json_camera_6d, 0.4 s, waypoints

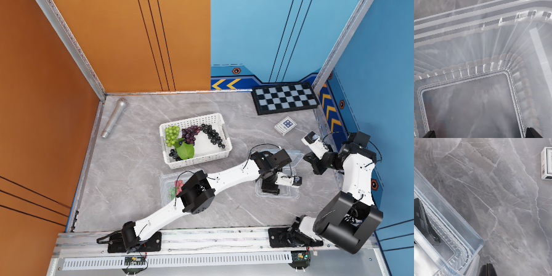R 386 77 904, -42 -1 91, 74 -59 33, 0. L 298 203 985, 48 51 71, -27 86 -44, 67. Camera 976, -1 -50 -86
{"right": {"position": [0.386, 0.077, 0.904], "rotation": [-0.530, -0.808, -0.257, 0.736, -0.589, 0.332], "gripper": 0.000}, "left": {"position": [0.298, 0.203, 0.985], "rotation": [0.836, -0.017, -0.548, -0.269, 0.857, -0.439], "gripper": 0.067}}

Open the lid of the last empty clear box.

{"right": {"position": [0.387, 0.078, 0.904], "rotation": [-0.528, -0.810, -0.254, 0.739, -0.586, 0.332], "gripper": 0.000}, "left": {"position": [0.293, 0.186, 0.952], "rotation": [0.853, -0.063, -0.518, -0.204, 0.873, -0.443], "gripper": 0.054}}
